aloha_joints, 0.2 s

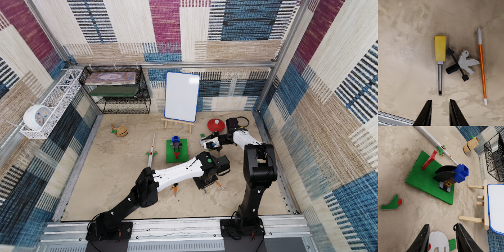R joints 2 110 75 -33 -57 -112, 401 -156 107, 17 85 -50, 75 22 62, 30. L joints -68 143 136 -82 -2 -94, 186 -140 59, 2 0 -100, 44 -90 1, 23. Camera -107 -65 902, 62 -1 -78, -2 -100 -1
[-1.188, 2.492, 2.366, -1.429, -0.034, -1.644, 0.25, 0.028, 1.927, 1.307, -0.576, -1.002, -1.954, 0.33]

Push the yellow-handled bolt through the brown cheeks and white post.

[-1.187, 2.485, 2.354, -1.418, -0.037, -1.642, 0.25, 0.028, 1.927, 1.307, -0.576, -1.002, -1.954, 0.33]
